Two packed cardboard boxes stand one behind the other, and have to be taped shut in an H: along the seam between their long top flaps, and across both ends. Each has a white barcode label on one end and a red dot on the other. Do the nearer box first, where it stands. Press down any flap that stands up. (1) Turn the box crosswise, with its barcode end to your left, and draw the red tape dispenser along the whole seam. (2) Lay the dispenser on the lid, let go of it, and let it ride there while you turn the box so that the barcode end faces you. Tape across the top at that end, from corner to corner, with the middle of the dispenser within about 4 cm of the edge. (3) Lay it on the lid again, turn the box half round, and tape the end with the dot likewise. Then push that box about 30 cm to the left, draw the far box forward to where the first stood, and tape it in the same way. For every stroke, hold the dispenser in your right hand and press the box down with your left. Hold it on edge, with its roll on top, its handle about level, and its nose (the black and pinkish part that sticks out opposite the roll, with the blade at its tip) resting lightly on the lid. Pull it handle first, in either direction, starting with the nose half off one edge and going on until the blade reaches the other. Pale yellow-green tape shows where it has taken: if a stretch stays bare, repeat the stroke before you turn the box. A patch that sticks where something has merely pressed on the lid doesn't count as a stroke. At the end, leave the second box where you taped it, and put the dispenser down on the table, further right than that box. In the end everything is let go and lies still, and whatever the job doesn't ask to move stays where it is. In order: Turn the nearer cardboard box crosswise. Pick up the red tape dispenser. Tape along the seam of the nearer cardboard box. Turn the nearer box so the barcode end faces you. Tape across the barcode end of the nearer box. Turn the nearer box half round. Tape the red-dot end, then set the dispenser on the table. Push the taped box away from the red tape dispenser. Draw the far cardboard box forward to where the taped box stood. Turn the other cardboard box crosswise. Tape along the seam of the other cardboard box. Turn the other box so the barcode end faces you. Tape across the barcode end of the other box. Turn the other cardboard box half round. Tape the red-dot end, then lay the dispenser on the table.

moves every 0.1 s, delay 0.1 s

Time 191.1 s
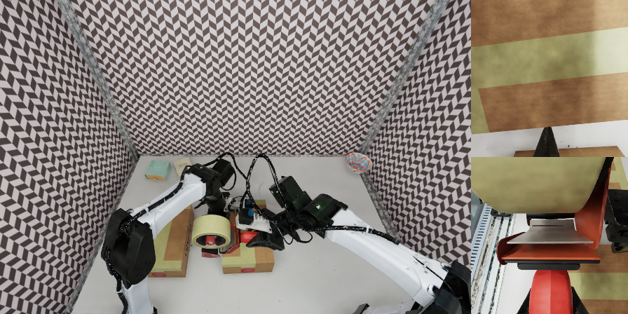C546 R505659323426567493496506600027 L489685350526596499492501400000

R502502498
R502503498
R502503498
R502503498
R502504499
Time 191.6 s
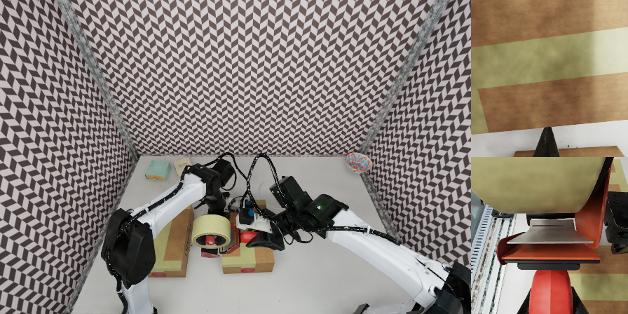C546 R506659322426567493496506600027 L489685350526596499491501400000

R502503500
R501502500
hold
hold
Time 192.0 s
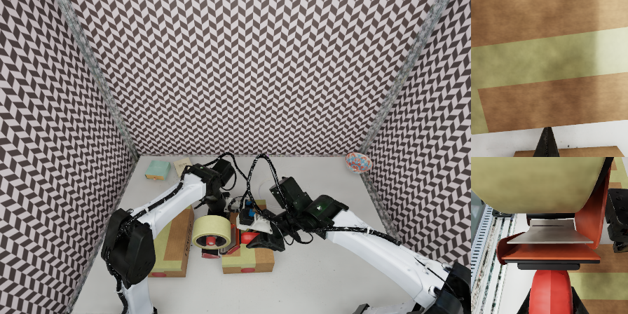C546 R506659322426567493497507600027 L489685350526596499491501400000

R497503505503500501490 L502504503502500499500
R493505510505501504490 L504507505503501498500
R491522511505501504490 L502516503502501500500
R491536511504501503490 L500522501501501501500
R493544508502501501490 L497525498499501503500
R495545507500501500490 L495526497497500504500
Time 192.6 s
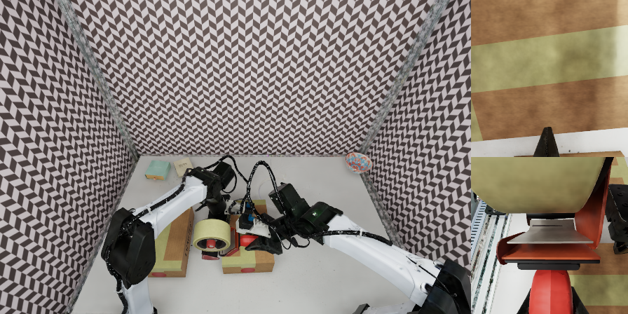C546 R505668323425566494497505600027 L489688350526597499491501400000

R497541506500501498490 L495523497497500504500
R499538505499502496490 L496522496497500504500
R504533502498502494490 L497519497497500503500
R507530502497503492490 L498515498497500502500
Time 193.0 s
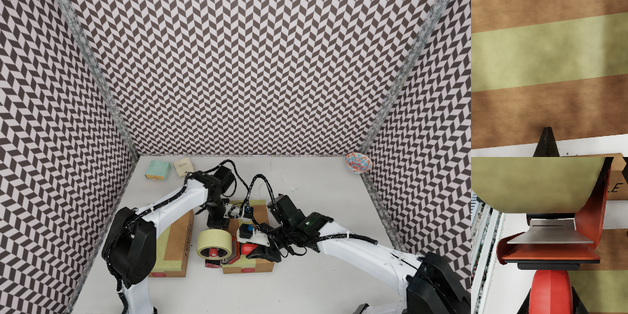C546 R506681322427568492498509600027 L488693349523597497491499400000

R507525502498502492490 L498512499498500502500
R506522502498502492490 L498512499498500502500
R508519500498500493490 L498512499498500502500
R512519499498500493490 L498512499497500502500
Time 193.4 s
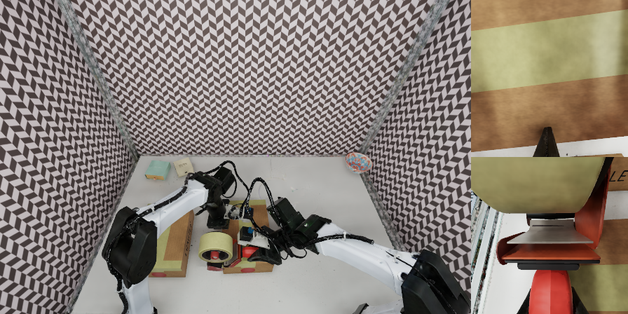C546 R507683321428569492499510599027 L488693349523597497491500400000

R521519498498498493490 L498511499498500502500
R529520495497497493490 L498510499
R537516494497496494490 L498510499
R543512492497496495490 L498510499
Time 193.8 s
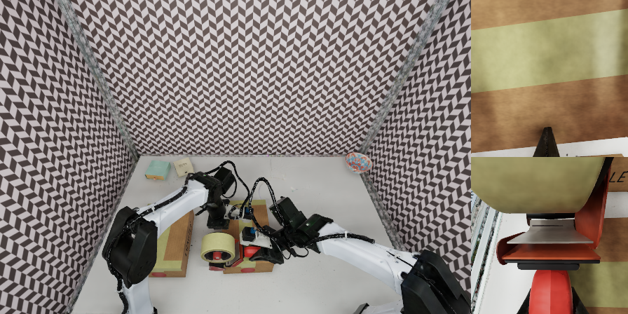C546 R510683322428569492496508600027 L488693349523597497491499400000

R546510490497496495490 L498510499
R546508488497495496490 L498510499
R545508486496495496490 L498510499
R544508484495494497490 L498510499
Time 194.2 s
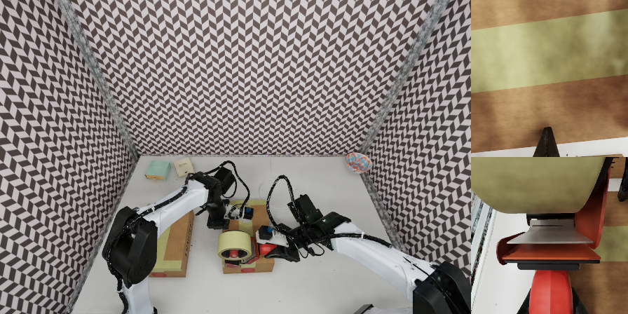C546 R522683324429570495497505600027 L488693349523597497491499400000

R544508482494493498490 L498510499
R543508480493492498490 L498510499
R542508478492492498490 L498510499
R541506477491492499490 L498510499
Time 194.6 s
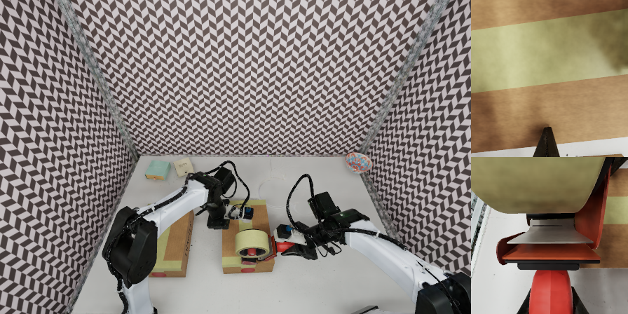C546 R535683326429570497497501600027 L488693349523597497491499400000

R541505477491493498490 L498510499
R541503478490493499490 L498510499
R540503479489494498490 L498510499
R540503480488494499490 L498510499
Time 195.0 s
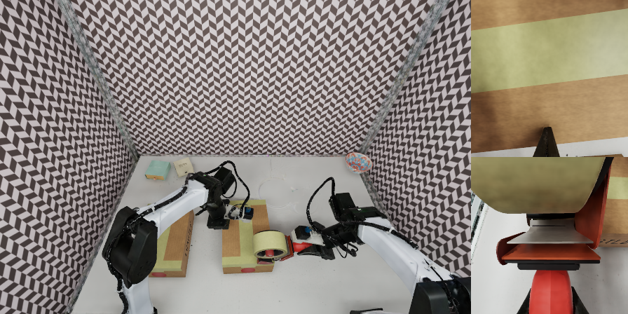C546 R548683326429570499496497600027 L488693349524597497491499400000

R535501480487496500490 L498510499
R531498481486497501490 L498510499498500502500
R521493483486499501490 L497510497497500502500
R514489485486500502490 L496510495496500503500
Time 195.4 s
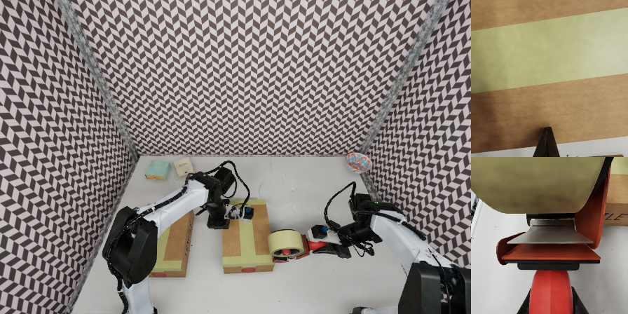C546 R560683328430571500496496600027 L488693349524597498491500400000

R515492495489505504490 L496502494496500502500
R518498502489509506490 L497494492495500502500
R526513515489519510490 L502478500499498497500
R530523529492526514490 L507462506502496493500
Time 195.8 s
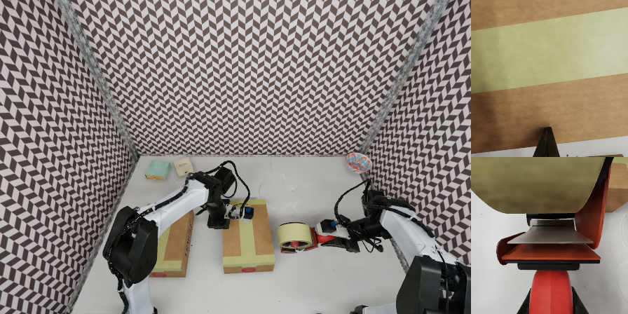C546 R568682334432573510503489599027 L488693349523597497491499400000

R524522536493531519490 L502453520509488484500
R514519535493533524490 L497445534515480475500
R502514524493529527490 L474445542518471469500
R497511517493525528490 L456443546520466465500
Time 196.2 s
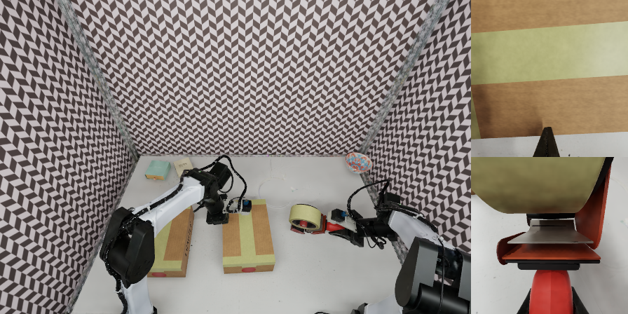C546 R580690349435566537536484592027 L485688355533594506507503400000

R494512503491518525490 L446443548521465465500
R492513493490512522490 L443444549521466466500
R489511486488506519490 L443444551522467467500
R487510482487502516490 L441443551522466467500
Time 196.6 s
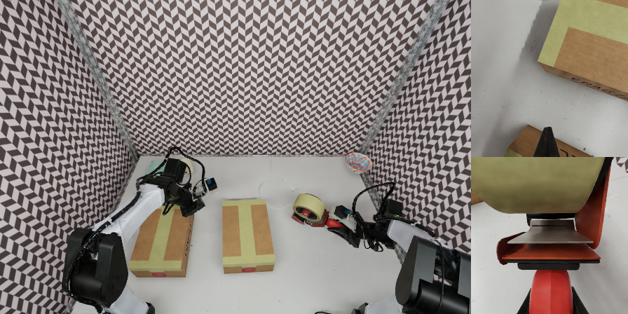C546 R582693352434560546550488586027 L465683366547583531544508411000

R486506483488500514490 L444445545522467469500
R486505483489500514490 L447446539522469472500
R487505483489500514490 L464455523518478480500
R486505483489500514490 L477464511513486488500
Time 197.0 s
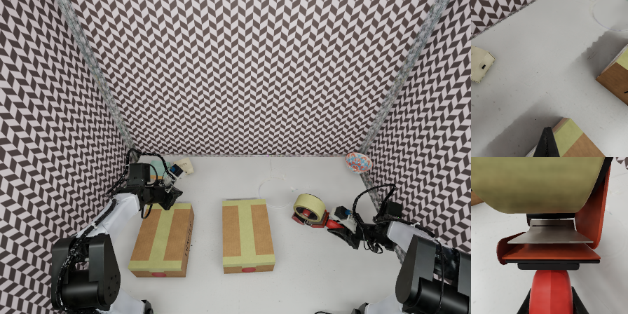C546 R582694351434559546551490585027 L445681378547567557576501435000

R487504483489500514490 L491464505512494493500
R487504483489500514490 L498463504511499496500
R488504484490500512490 L501462505512500497500
R489502487492500510490 L501462505512501497500
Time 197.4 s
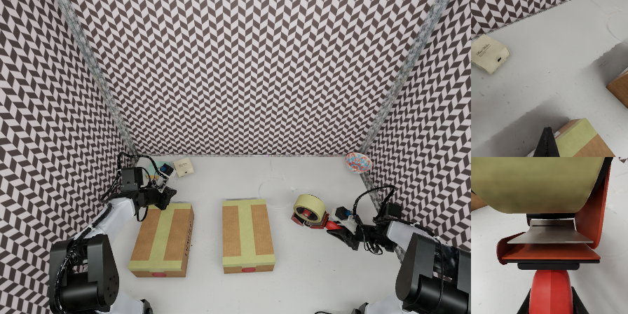C546 R581695349431557544552497586027 L441681379546564562582497443000

R492499491494499507490 L500462504512501498500
R495498495496500504490 L500463504511501498500
R498499497 L500466503510501499500
L501475504508501499500
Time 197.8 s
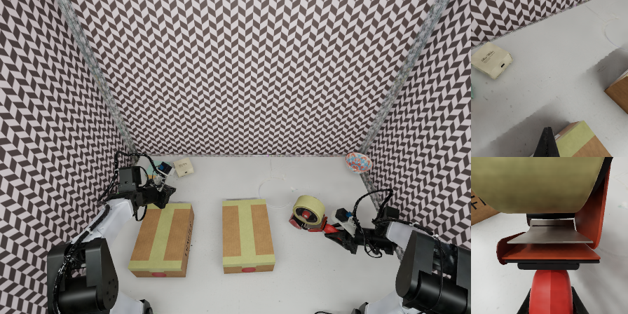C546 R579695347427555541552505586027 L441677379547561564582498442000

R501498501 L500485504505500500500
R501498502 L499493503
R501498502 L499498502
R501498502 L499499501
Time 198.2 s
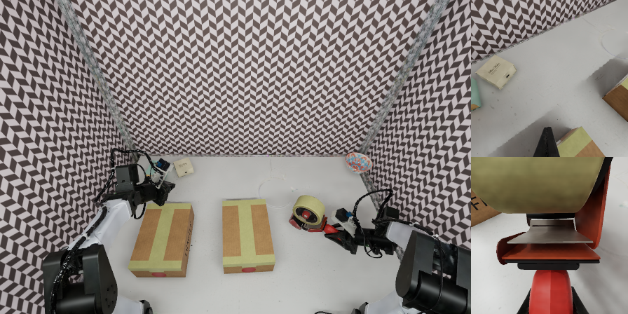C546 R578695347427555541552505585027 L441672380548557567581501442000

R501498502
R501498502
R501499502
R501499502
R501499501
R502503503503499499490 L499500500500500500514
R503508505504499498490 L499500500500500500509
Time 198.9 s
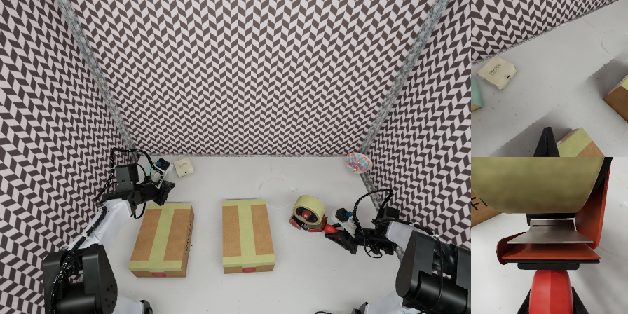C546 R578695347427555541552505585027 L441672380548556567581501442001

R504518506504499498490 L499500500500500500522
R503528505503500498490 L499500500500500500514
R501535501 L499500500500500500528
R499537496499500500490 L500500500500500500520
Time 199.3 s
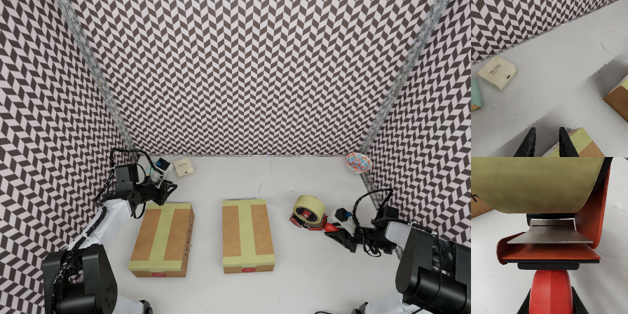C546 R580698349428554543552500586027 L441672380548556568581501442028

R498533495498500501490 L500500500500500500529
R499530496 L500500500500500500519
R498525495497500501490 L500500500500500500529
R497521493497500501490 L500500500500500500520
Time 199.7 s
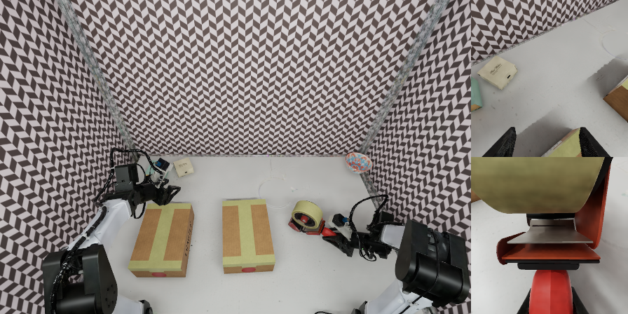C546 R580706349428554543552501586027 L441672380547556568581501442065

R496516492496500502525 L500500500500500500523
R496514491496500502525 L500500500500500500513
R495513490495499502531 L500500500500500500509
R499521486491500497510
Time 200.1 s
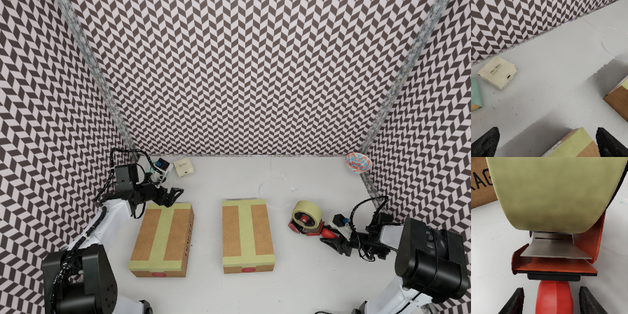C546 R578704350424547545551500586054 L441672380547556568581501442092

R503522480488499495505
R505520476486499494500
R510509472486499494500
R515500469486499494500
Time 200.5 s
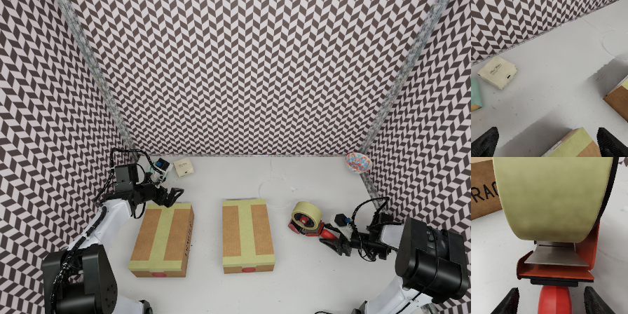C546 R578702349422545544550502587059 L441672380547556568581501442093

R516488470486499493511
R514482471486499494511
R510480473486498494523
R508479474486498494518
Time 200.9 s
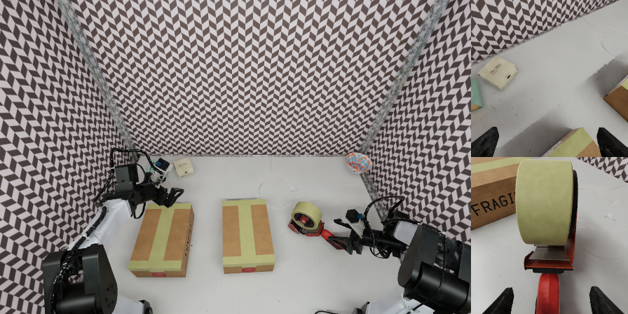C546 R583690348424545547552500585073 L441672380547556568581501442093

R507489479487498493517
R507498483489499492508
R505513483487499492500
R504521483487499493500
